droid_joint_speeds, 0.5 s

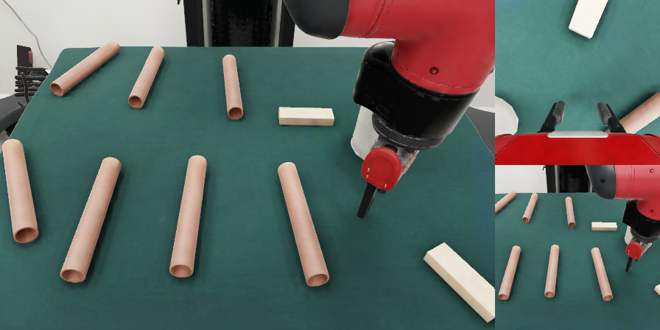R joints 1 -13 2 58 -9 48 56, 728 175 46, -1 -2 -100, 79 -61 1, 41. Camera 1063 0 404, -73 3 -68, 0 100 3

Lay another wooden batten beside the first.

[0.10, 0.36, 0.06, -0.81, 0.02, 0.48, 0.63, 0.00]
